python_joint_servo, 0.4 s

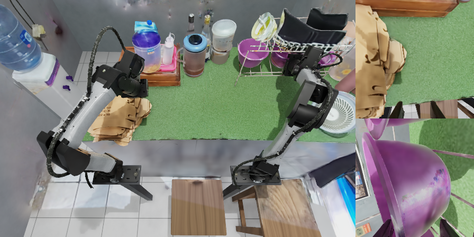R joints -26 113 83 -4 -17 79, 524 -509 158, 84 -8 -54, -54 6 -84, 51. L joints -28 78 83 -69 -5 -27, 282 179 245, 44 -13 -89, -2 -99 13, 31. Camera -187 14 901, 47 2 -88, 1 -100 -2
right.servo_j([-0.457, 1.972, 1.443, -0.072, -0.301, 1.379])
right.gripper.move(0.051)
left.servo_j([-0.490, 1.357, 1.450, -1.198, -0.095, -0.476])
left.gripper.move(0.031)

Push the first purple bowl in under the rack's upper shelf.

right.servo_j([-0.465, 1.937, 1.418, -0.089, -0.307, 1.374])
right.gripper.move(0.052)
left.gripper.move(0.030)
